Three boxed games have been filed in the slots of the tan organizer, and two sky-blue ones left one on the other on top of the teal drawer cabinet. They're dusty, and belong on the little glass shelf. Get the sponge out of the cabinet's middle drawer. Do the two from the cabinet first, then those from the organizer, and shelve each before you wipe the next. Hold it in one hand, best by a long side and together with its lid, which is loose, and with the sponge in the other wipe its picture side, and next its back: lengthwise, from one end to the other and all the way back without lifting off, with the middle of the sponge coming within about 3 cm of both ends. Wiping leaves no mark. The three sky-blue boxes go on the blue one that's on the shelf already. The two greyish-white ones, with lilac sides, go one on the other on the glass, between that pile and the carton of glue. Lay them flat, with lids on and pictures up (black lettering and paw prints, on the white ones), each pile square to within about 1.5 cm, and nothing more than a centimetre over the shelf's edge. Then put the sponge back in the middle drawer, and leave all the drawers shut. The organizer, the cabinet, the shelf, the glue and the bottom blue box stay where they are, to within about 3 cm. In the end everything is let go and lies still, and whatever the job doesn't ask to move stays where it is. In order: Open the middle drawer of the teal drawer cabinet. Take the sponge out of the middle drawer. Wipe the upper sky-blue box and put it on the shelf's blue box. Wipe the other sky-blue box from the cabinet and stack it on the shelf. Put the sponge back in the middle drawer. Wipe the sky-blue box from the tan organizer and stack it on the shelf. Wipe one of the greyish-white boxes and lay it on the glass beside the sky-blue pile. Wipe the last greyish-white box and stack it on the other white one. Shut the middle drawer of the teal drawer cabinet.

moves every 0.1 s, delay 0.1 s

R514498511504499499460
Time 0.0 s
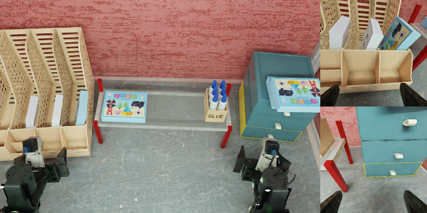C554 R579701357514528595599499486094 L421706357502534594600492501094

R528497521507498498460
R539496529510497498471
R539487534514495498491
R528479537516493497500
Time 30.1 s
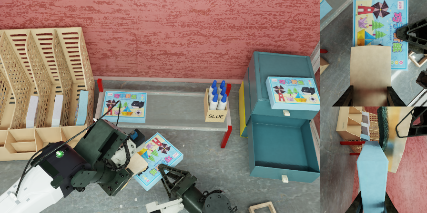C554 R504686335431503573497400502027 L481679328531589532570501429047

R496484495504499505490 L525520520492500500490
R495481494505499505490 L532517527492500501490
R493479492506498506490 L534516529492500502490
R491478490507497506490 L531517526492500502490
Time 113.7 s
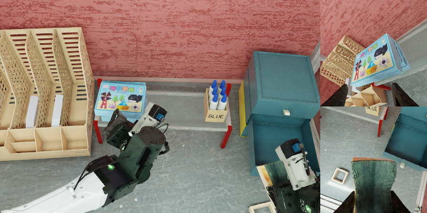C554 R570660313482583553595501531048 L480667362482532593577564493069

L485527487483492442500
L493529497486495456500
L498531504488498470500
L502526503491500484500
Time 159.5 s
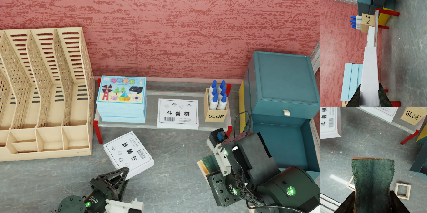C554 R536666321481588544591499542048 L484691334563509577503599487023

R439500530503507499500 L515473492515509499490
R440505525501505497500 L510474494511506497490
R440506522500504498500 L508477496509504496490
R439504522500503498500 L508479496508504496490
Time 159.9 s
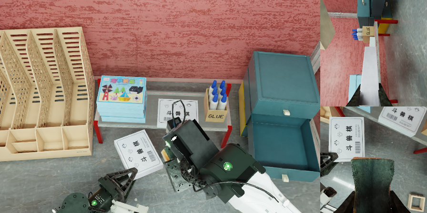C554 R514669329482589543591498541048 L488689333569506573497600494023

R462502515501503498500 L507479497507503496490
R484500509501504497500 L507480497507503496490
R503498502502504497500 L507480497507503496490
R505494503503503498500 L507480497507503496490
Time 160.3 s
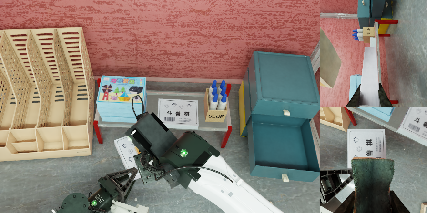C554 R500671332482590541591499542048 L488689333569505572497600495023

R504495504503503498500 L507480497507503496490
R504495504503502498500 L507480497507503496490
R503495503503502498500 L507480497507503496490
R503495503503502498500 L506482498506503496490
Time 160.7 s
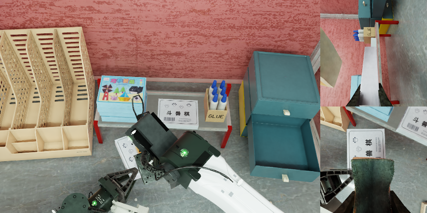C554 R500671332482590541591499541048 L489688333569504572498600497023

R503495503503502498500 L504487499504502497490
R503495503503502498500 L502492499
R504495503503502498500 L500496499
R503495503503502498500 L500497499
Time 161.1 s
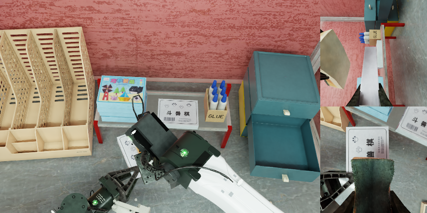C554 R501671333483589541591499540048 L490685333571500571500600500023

R502496503 L500497499
R502496502 L500497500
R501497502 L500497500
R501497502 L500498500
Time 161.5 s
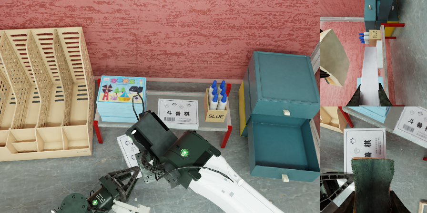C554 R501671333484589543592497539048 L490685333571500571500600500023

R501497502 L500497500
R501497502 L500497500
R501498502 L500497500
R501498502 L500498500
R500498501 L500497500
R500499501 L500498500
L500498500
L500498500
L500498500
R499507502502498501500 L499497501
R498516502503497502500 L499496503
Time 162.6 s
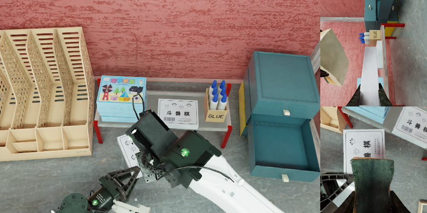C554 R502670333485589543592497539048 L490685333571499570500600501023

R498526502501497503500 L498496504
R497526503499497504500 L498497504
R494523504498497506500 L498499504
R494523504496497507500 L496500504
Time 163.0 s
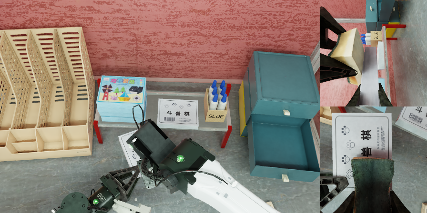C554 R502680333486590541592496540048 L491684333572499570500600501023

R490521513495497504500 L497497501501498499490
R486518523495496501500 L498493498502498498490
R481516532496496500500 L498491495503498497490
R479517536496496499500 L498491492503500497490
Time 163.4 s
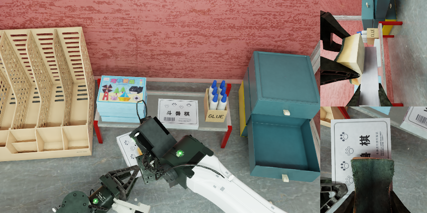C554 R500683338481590540592501540048 L489686334569502572498600498023

R482519533496496498500 L500489489504501497490
R483518531496496497500 L500487490504501496490
R485517530495496497500 L499485491505500496490
R485517530495496498500 L499484492505500496490
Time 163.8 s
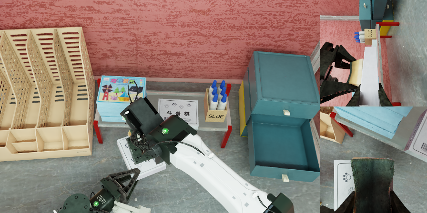C554 R493684351480590540591502541048 L490688332570504571497600497023

R492518518495496497500 L499485492505500496490
R498519505494496497500 L499485492505500496490
R508509482497498497500 L498485496505500496490
R513497469500500500500 L498484501505501496490
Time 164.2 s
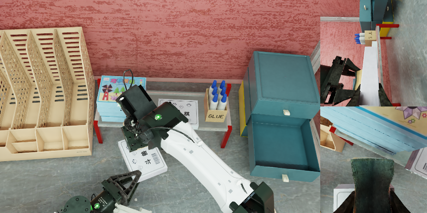C554 R490685358480590540591502541048 L491688331570504571497600497023

R519497459500501500500 L497483505505501495490
R520494455 L497481508506499495490
R516497458500501500500 L494481512506497495490
R516502461 L493484513505497496490
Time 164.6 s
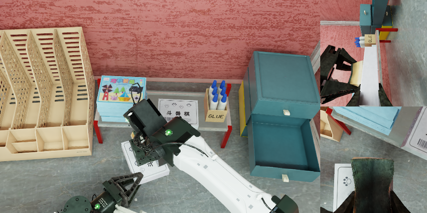C554 R496684347482590540592501540048 L492688330573504568497600497023

R518504462499502500500 L493486513504497496490
R519506460498502499500 L493487513504497496490
R514505472 L493486513504497496490
R508505483 L493486513504498496490
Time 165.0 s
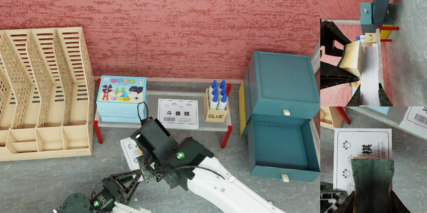C554 R501683335482590541592501539048 L491687332573503568498600497023

R505475490503500500500 L493493507503497497490
R505446489508499500500 L495502500501496498490
R506425487512497501500 L496501497484497482490
R507414488515495502500 L494502496466497467490
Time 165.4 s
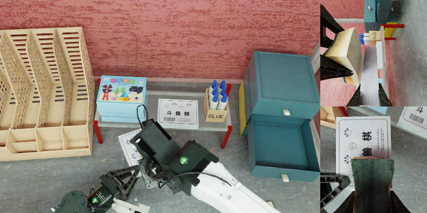C554 R501676333482588544592500539048 L490685333572499569501600500023

R515434489511492501500 L495505495452499454490
R519456490506488499500 L494505495445499447490
R520484492502484497500 L494508497441500444490
R518499495500480497500 L494510498439500443490
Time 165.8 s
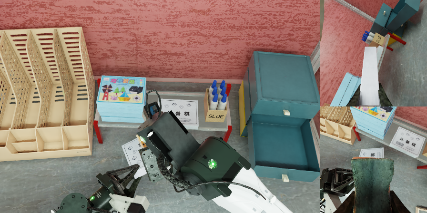C554 R503654331474581553589499545048 L491683333572497570539584463023

R517503495500477498500 L494511498439501443490
R513501494501474499500 L494511498438501443490
R511499492501473501500 L494511498438501442490
R511499489500472501500 L494511498438501442490
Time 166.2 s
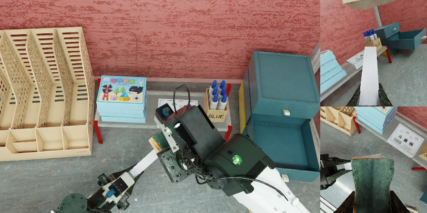C554 R512655331470583547581496558048 L491682333571497570569522431023

R511499489500472501500 L494511498438501442490
R510498489500471501500 L494511498438501442490
R509496489500471502500 L495510499439501443490
R508494489501471502500 L496509499440502443490
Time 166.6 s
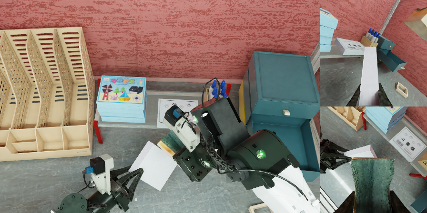C554 R518655331462583540568496574048 L491682333571497570558446439023

R506499490499472502500 L497508500441503443490
R503503491498473501500 L498506500441503443490
R498516493496478497500 L498506500457502459490
R493530494494483494500 L497506501472501475490
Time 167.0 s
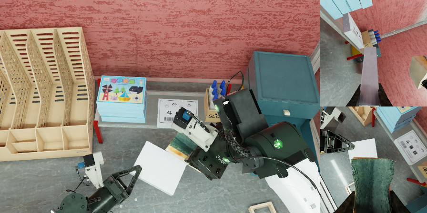C554 R522655331456584532552495586048 L490683333571497570516403481023

R489537496493488493500 L497506501485500487490
R487539498493493492500 L497506501491500494490
R488528499495495495500 L498506500494500497490
R492517501497496498500 L498507500496500499490
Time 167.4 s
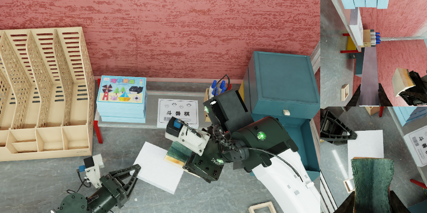C554 R521664330460589522543497590048 L491683333571497570500400496023

R496508501 L498507500496500499490
R496506500 L498507500497499500490
R496506500 L498507500497499500490
R496506500 L498507500
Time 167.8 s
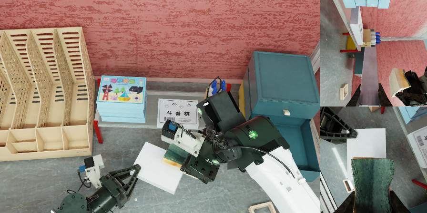C554 R520665330462590521543497590048 L491683333572497570499400497023

R496506499 L497507501
R495506499 L497507501
R496506499 L497506501
R496506499 L497507501
R496506499 L497507501
R496506499 L497507501
R496506499 L497507501
R496506499 L497507501
R496506499 L497506501
R496506499 L498506500
R496506500 L498506500
R496505499 L499506500
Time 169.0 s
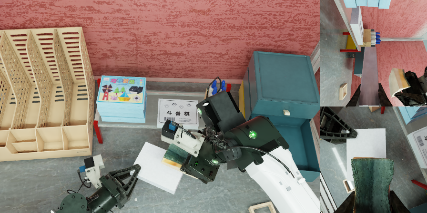C554 R520666330462590521542497591048 L491683333572497570498400498023

R496503499 L498506500
R496503499 L499506500
R497503499 L498506500
R497503499 L498506500
R497503499 L499506500
R496503498 L499506499
R496503498 L499506500
R496510496499498502500 L496508500
R496518495500498503500 L494511500497500502490
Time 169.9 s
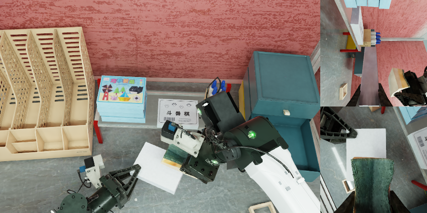C554 R520667331462590521542496591048 L491683333572498570498400498023

R497525495500498504500 L495509499497500502490
R497522498502498505500 L494507500
R496515502503499507500 L494506500
R495514503502499507500 L494505500499500501490
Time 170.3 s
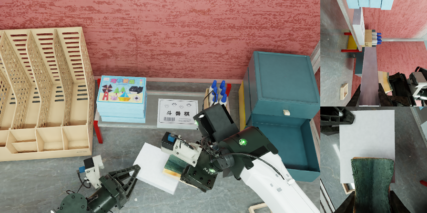C554 R521678329463591517541500591048 L490684333571499570499400499023

R495516502499499507500 L494503499
R497521501497499506500 L496499499
R485514509498500504500 L499496499501500499490
R473506516500500501500 L502493499
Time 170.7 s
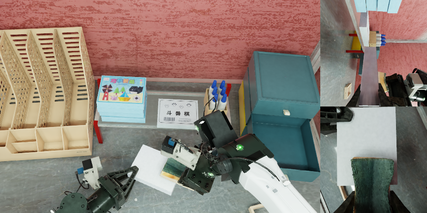C554 R519684330459590516541502591048 L489687333570503571502400503023

R464502520 L504490499503499497490
R459502520500500500500 L507488498504500497490
R460502516498500500500 L511486496504503497490
R458501513497499501500 L515483493505505496490
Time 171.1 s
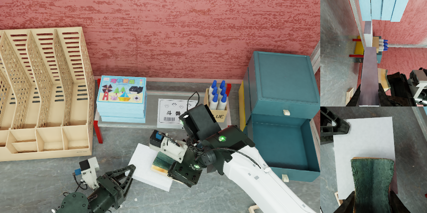C554 R512685335461591516541501591048 L487689335566506575503400504023

R458501513497499501500 L518481492506506496490
R464503512497500500500 L514481496506504496490
R478504507497501499500 L511482498505503496490
R491504501496502499500 L510482498505502496490
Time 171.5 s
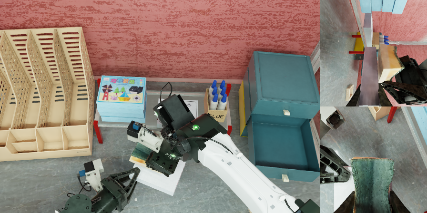C554 R498685341458589516538501593048 L490689333569505573503400504023

R513500491498502500500 L505483499505502496490
R528494485500501502500 L501483499505503496490
R536495478 L498483500505503496490
R541494474499501502500 L494481501506501495490
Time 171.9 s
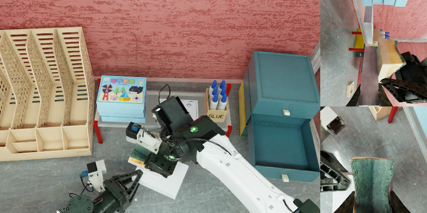C554 R500685340458589516539502592048 L492689331572506570504400505023

R540498475498501501500 L490480504506499495490
R536501476498501501500 L489482503505499496490
R536503474497500500500 L489482503505499496490
R538504472496500499500 L488482503505499496490
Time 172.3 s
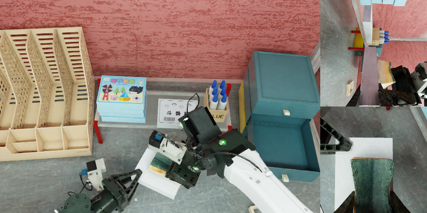C554 R513685333458589518542502591048 L491689332573505569503400504023

R527504478497499499500 L488482503505498496490
R516504483496499498500 L488482503505498496490
R507473488500497501500 L493489502504498496490
R506443490503497504500 L498496501503497497490
